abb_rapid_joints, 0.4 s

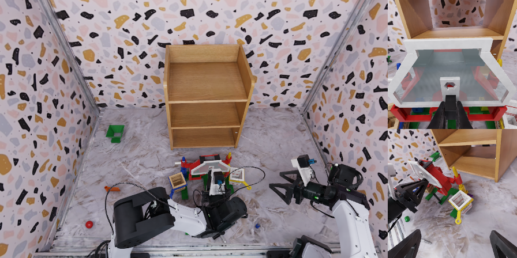R joints -24 52 36 -46 -66 -39, 220 -244 187, 55 73 -40, 65 -68 -34, 86. L joints -74 109 51 30 -75 -28, 265 -17 142, 99 11 -10, 10 -99 -2, 12. Camera -127 69 883, 64 -3 -77, -2 -100 2
T_ROB_R: MoveAbsJ [-24.1,52.1,36.5,-46.2,-65.6,-39.4], vmax, fine, tool0;
T_ROB_R: g_MoveTo 85.8;
T_ROB_L: MoveAbsJ [-74.1,109.0,51.3,30.1,-75.4,-28.4], vmax, fine, tool0;
T_ROB_L: g_MoveTo 11.9;

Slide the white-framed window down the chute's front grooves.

T_ROB_R: g_MoveTo 86.3;
T_ROB_L: MoveAbsJ [-73.9,111.3,49.8,33.4,-75.4,-28.0], vmax, fine, tool0;
T_ROB_L: g_MoveTo 0.0;
